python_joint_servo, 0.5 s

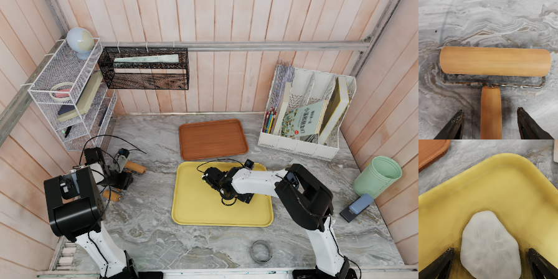R joints 49 123 79 -41 40 84, 340 -74 17, 52 -37 -77, -58 -81 -1, 84. L joints 23 105 56 -18 20 39, 378 401 19, 47 -17 -87, -35 -94 -1, 61. Camera -120 62 880, 63 -1 -78, -1 -100 0
right.servo_j([0.856, 2.143, 1.377, -0.722, 0.699, 1.462])
right.gripper.move(0.084)
left.servo_j([0.393, 1.832, 0.981, -0.317, 0.344, 0.685])
left.gripper.move(0.061)

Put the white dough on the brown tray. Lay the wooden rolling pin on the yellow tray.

right.servo_j([0.857, 2.144, 1.377, -0.718, 0.700, 1.462])
right.gripper.move(0.044)
left.gripper.move(0.021)
